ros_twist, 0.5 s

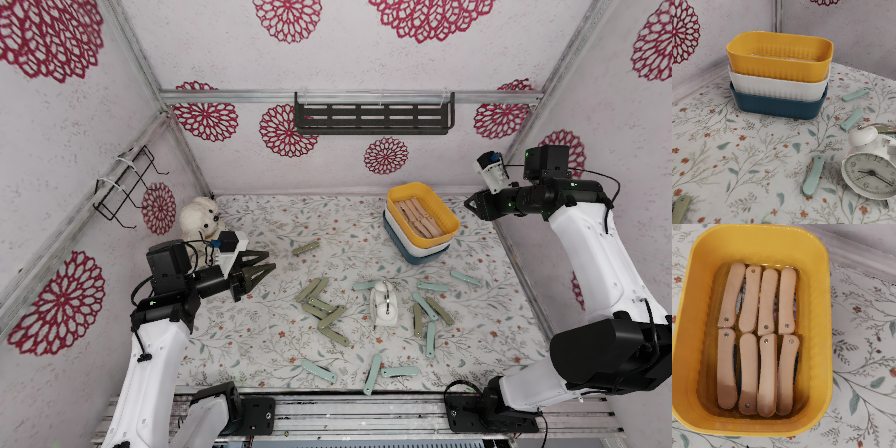R 423 -297 302, 66 24 -71, 38 -92 4, 34. L 262 212 281, 51 -83 -21, -85 -53 1, 35. Camera -58 64 792, 64 -1 -77, -1 -100 1

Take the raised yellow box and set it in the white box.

right_twist: {linear: {x: 0.000, y: 0.001, z: 0.001}, angular: {x: 0.00, y: 0.00, z: 0.00}}
right_gripper: {position: 0.035}
left_twist: {linear: {x: 0.000, y: 0.000, z: 0.000}, angular: {x: 0.00, y: 0.00, z: 0.00}}
left_gripper: {position: 0.035}
